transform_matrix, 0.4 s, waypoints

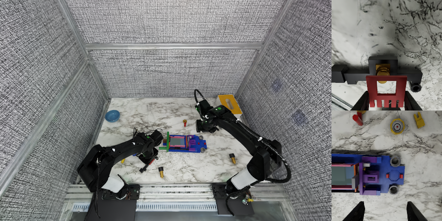R 302 -166 182, 26 0 -96, 0 -100 0, 53. L 168 156 54, -1 0 -100, 76 -65 -1, 42. Camera -138 52 897, 64 0 -77, 0 -100 -1
right matrix: 0.964 -0.004 0.264 0.302 -0.005 -1.000 0.001 -0.166 0.264 -0.002 -0.964 0.182; gripper: 0.053
left matrix: 0.646 0.763 -0.011 0.168 0.763 -0.646 0.003 0.156 -0.005 -0.010 -1.000 0.054; gripper: 0.042

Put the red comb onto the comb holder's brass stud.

right matrix: 0.965 -0.004 0.264 0.302 -0.005 -1.000 0.000 -0.166 0.264 -0.002 -0.965 0.182
left matrix: 0.646 0.763 0.003 0.167 0.763 -0.646 -0.004 0.157 -0.001 0.005 -1.000 0.052; gripper: 0.039
